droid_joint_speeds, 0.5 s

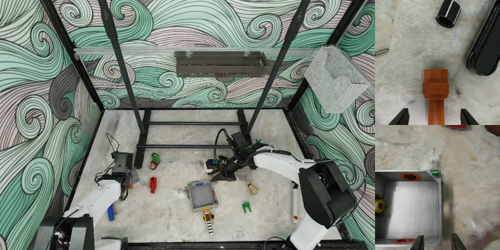R joints 27 105 64 -35 -42 -69, 276 -41 87, -12 69 -71, 98 17 0, 25. L joints -1 76 33 -20 -15 -26, 289 335 57, 46 23 -86, 46 -89 1, 52. Camera -52 74 844, 63 -1 -78, -1 -100 1

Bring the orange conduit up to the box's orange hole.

[0.00, 0.00, 0.00, 0.00, 0.00, 0.00, 0.74, 0.06, 0.19, -0.03, 0.21, 0.04, 0.04, 0.46]
